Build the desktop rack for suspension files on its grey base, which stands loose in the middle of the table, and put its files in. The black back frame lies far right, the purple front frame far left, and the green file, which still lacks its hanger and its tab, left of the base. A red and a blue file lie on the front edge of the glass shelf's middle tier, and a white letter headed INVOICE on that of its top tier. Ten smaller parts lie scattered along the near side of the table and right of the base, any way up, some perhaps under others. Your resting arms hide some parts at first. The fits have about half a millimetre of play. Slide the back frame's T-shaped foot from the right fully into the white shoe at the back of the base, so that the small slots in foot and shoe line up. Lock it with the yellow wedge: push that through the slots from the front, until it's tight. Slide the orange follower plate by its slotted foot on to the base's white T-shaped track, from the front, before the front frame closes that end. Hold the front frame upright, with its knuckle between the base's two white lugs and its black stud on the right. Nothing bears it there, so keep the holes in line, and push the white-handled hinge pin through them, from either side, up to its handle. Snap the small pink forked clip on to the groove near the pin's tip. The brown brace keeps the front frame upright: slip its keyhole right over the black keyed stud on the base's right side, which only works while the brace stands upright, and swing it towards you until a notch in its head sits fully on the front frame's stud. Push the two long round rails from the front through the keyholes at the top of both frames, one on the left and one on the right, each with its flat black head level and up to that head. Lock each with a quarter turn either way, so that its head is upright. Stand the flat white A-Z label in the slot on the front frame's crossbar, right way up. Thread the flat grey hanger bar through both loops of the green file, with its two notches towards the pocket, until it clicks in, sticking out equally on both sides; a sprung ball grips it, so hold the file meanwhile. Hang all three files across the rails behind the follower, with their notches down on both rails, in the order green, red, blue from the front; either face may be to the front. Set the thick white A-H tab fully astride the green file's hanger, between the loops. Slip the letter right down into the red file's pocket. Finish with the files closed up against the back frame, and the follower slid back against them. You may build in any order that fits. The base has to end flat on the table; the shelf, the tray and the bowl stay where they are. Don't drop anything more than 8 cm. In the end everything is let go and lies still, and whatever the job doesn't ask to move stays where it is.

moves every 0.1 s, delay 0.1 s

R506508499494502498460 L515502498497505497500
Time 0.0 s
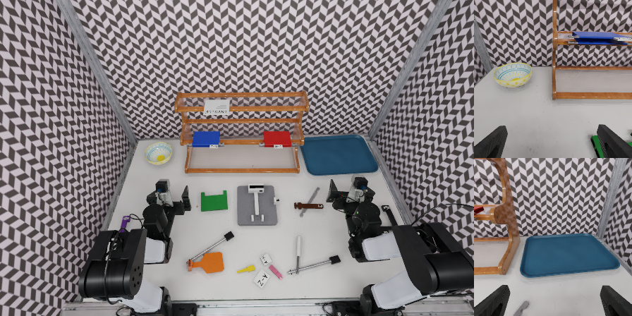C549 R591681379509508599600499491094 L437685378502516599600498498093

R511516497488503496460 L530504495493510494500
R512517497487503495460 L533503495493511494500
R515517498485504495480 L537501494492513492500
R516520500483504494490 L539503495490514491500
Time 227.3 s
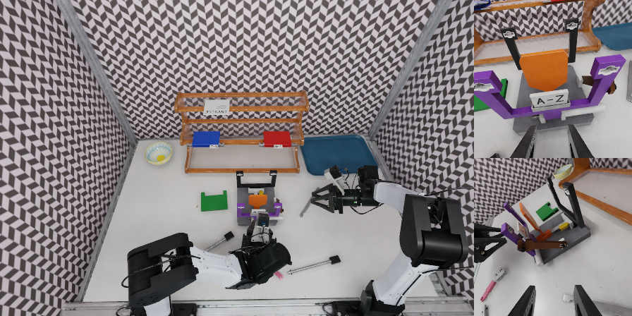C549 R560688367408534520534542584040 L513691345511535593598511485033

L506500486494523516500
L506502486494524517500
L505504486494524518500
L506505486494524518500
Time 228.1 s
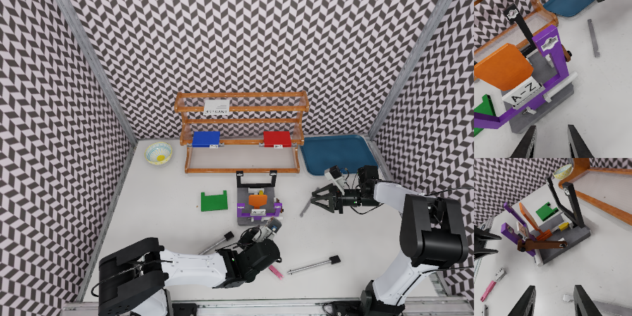C549 R560688367408534520534542584040 L516692339532552579578532447033

L506506483494525517500
L507503483494525516500
L510499484494525515500
L511497484494525514500
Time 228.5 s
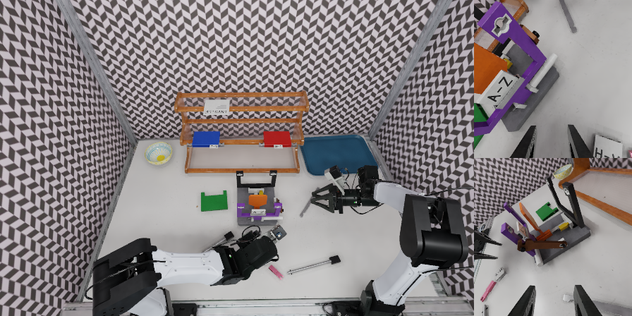C549 R560688367408534520534542584040 L517697335537564567558541429033

L510497484494525514500
L508500483494525514500
L507501482494525515500
L507503482494525515500
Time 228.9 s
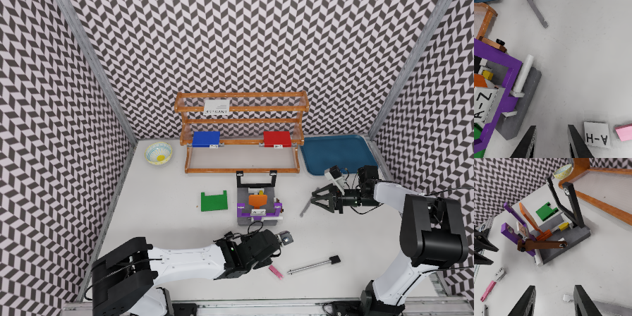C549 R560688367408534520534542584040 L519697332540574554536542417033

L507505482493525516500
L505508482493525516500
L504508481493525517500
L503508481492525516500
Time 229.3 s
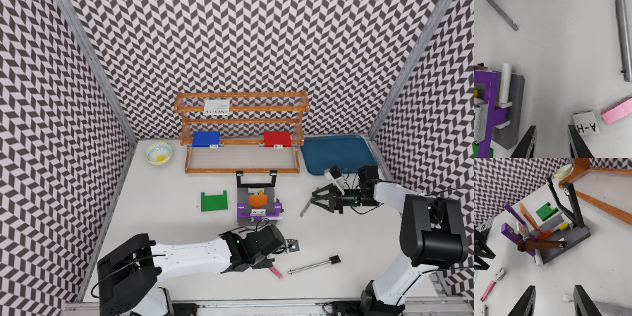C549 R560688367408534520534542584040 L521699328538583542511541409033

L504507481492525516500
L503507480492525516500
L503507479492526516500
L501507478492526516500
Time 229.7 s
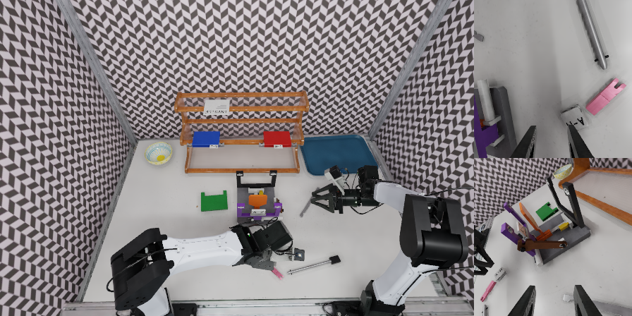C549 R560688367408534520534542584040 L523701325531591528485534407033

L501506478492526516500
L500506477492525516500
L499506478491525517500
L498504480493519512500
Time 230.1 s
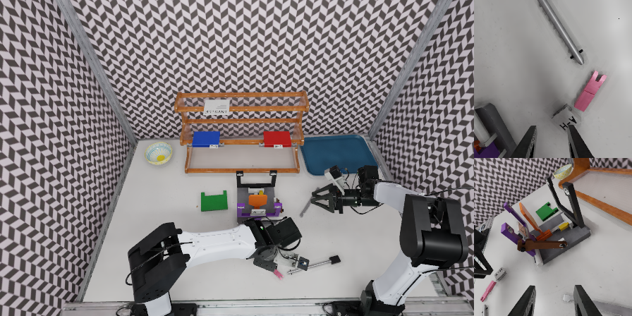C549 R560688367408534520534542584040 L524703322521596517462524411033

L497504481493518511500
L496503481493517511500
L499502483493517511500
L499502482492518511500
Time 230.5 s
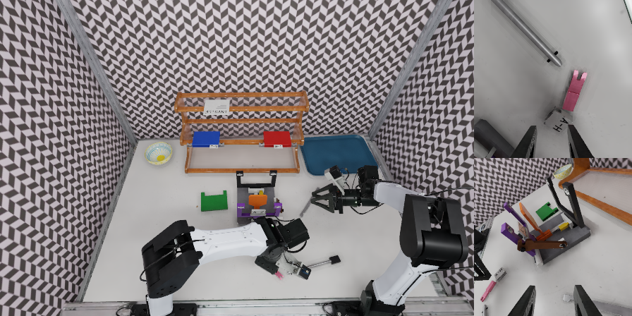C549 R560688367408534520534542584040 L524704319512599511446516417033

L497502481492518512500
L496502481492517512500
L496502483493513509500
L494501486494509506500
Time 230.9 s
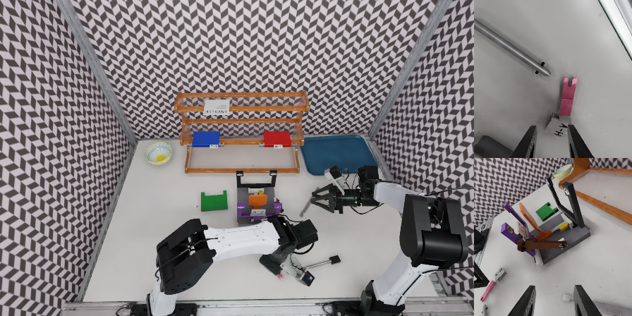C549 R560688367408534520534542584040 L526705317504600506435507425033

L493499489495506503500
L496498490495504502500
L497498490496503501500
L498498490496503501500
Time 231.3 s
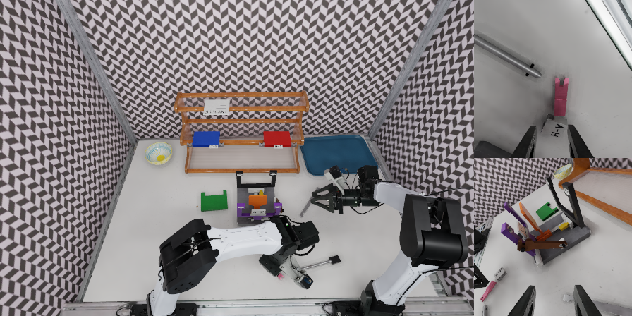C549 R560688367408534520534542584040 L525706316501600504431504427033

L499498492497502501500
L500498495
L500498497
hold
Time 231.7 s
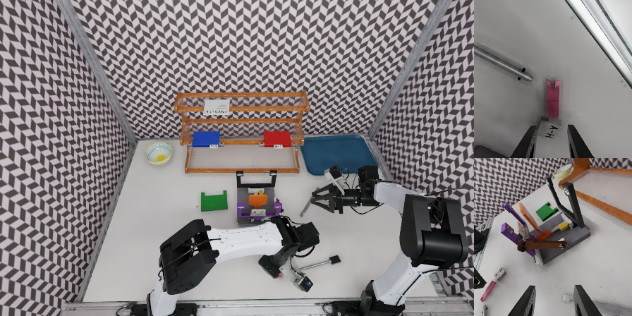C549 R560688367408534520534542584040 L524705314500600501430501428033

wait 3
L501507501
L501512501
L501516500
L499520500
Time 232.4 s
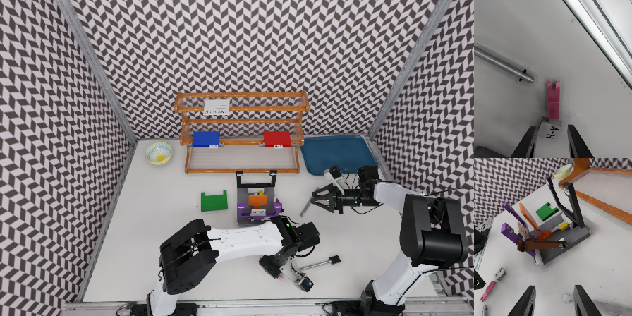C549 R560688367408534520534542584040 L525706314501600501430501429033

L498519499
L498518500
L499516500
L498514500
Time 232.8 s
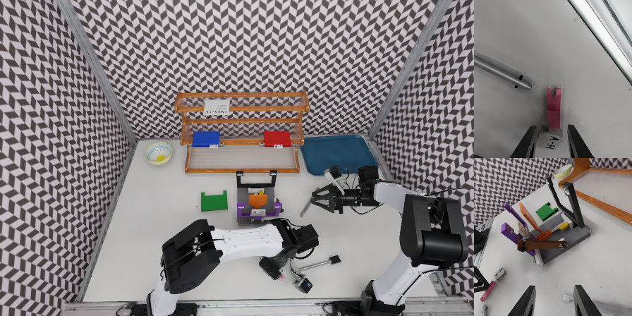C549 R560688367408534520534542584040 L525709314501600501430501429033

L498514500
L498513500
L497513500
L497513500
